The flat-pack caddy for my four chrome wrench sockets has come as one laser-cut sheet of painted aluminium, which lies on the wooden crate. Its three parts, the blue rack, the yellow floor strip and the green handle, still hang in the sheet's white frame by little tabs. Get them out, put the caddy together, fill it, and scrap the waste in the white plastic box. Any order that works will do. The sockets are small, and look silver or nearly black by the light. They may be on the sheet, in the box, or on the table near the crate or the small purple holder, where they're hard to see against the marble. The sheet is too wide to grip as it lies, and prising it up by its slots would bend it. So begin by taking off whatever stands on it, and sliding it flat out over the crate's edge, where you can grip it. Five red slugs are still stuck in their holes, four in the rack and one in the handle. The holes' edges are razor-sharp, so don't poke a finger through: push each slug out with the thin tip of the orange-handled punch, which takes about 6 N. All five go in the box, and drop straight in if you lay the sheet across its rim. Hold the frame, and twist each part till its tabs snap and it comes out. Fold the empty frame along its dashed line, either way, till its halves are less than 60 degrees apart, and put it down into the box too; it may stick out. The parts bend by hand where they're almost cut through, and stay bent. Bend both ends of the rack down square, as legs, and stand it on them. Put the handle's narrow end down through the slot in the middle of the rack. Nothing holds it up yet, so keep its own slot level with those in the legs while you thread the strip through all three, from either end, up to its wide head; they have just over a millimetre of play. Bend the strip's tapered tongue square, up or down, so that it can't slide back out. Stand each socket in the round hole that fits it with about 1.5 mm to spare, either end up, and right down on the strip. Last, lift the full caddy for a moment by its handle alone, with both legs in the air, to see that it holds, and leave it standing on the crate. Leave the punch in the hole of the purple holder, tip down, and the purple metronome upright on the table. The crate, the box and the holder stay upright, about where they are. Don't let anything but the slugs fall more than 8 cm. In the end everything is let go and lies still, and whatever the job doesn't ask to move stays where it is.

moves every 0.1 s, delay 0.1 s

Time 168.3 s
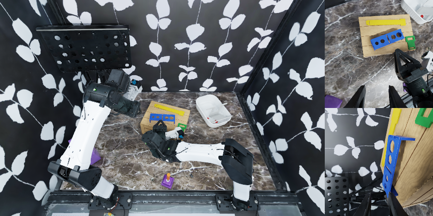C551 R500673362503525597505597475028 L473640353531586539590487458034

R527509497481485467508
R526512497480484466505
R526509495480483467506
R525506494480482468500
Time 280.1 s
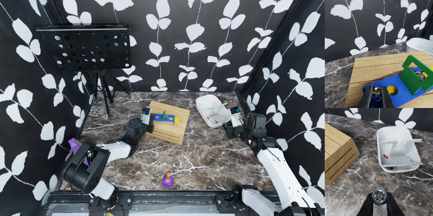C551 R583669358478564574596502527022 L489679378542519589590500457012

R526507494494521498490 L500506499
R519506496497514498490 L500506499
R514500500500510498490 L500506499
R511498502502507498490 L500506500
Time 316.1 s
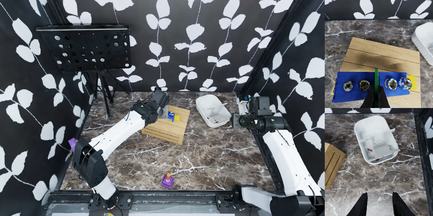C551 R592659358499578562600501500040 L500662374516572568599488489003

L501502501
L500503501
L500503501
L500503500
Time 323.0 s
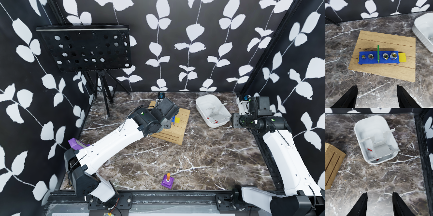C551 R592659358499578562600501500040 L500652355506572569599502489058

done
